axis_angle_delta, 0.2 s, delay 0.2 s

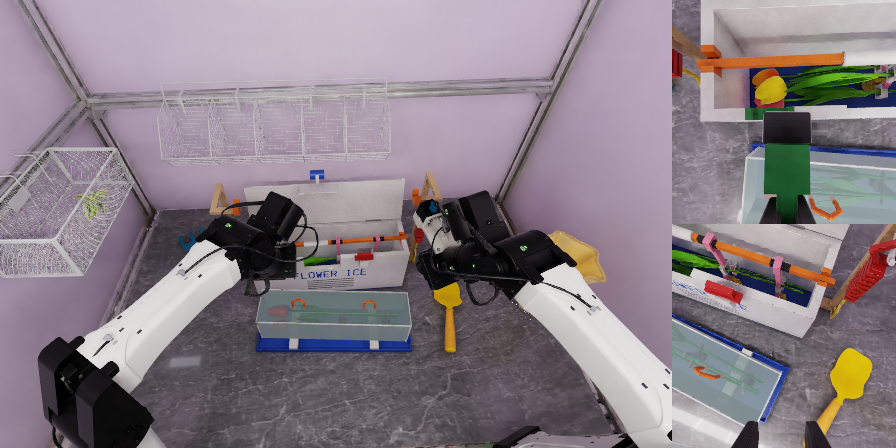R 320 -185 252, 54 21 -81, 37 -93 0, 29. L 363 121 212, 48 1 -88, -1 -100 -1, 9. Camera -62 11 809, 67 -3 -74, -5 -100 -1

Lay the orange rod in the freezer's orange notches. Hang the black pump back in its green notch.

right gripper: 3.0
left position: 2.5 1.2 -1.4; rotation: -0.25 -0.92 0.32 4.4; gripper: 0.0
